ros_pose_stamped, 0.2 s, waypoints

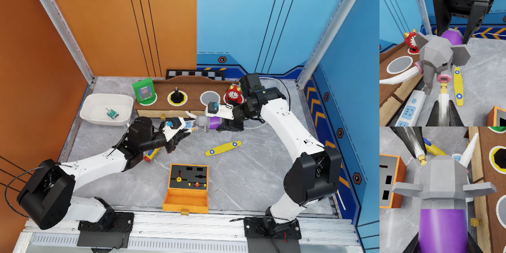R 327 -106 209, 13 61 -78, 99 1 17, 47. L 291 15 194, 46 -84 -28, -89 -43 -16, 12. Camera -134 -26 905, 54 4 -84, 4 -100 -2
right_pose: {position: {x: 0.3275, y: -0.1061, z: 0.2090}, orientation: {x: -0.646, y: -0.688, z: -0.284, w: 0.170}}
right_gripper: {position: 0.0466}
left_pose: {position: {x: 0.2910, y: 0.0150, z: 0.1944}, orientation: {x: 0.651, y: -0.463, z: 0.540, w: 0.264}}
left_gripper: {position: 0.0119}

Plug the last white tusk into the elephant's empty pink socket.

right_gripper: {position: 0.0002}
left_pose: {position: {x: 0.2916, y: 0.0146, z: 0.1947}, orientation: {x: 0.651, y: -0.462, z: 0.541, w: 0.266}}
left_gripper: {position: 0.0000}
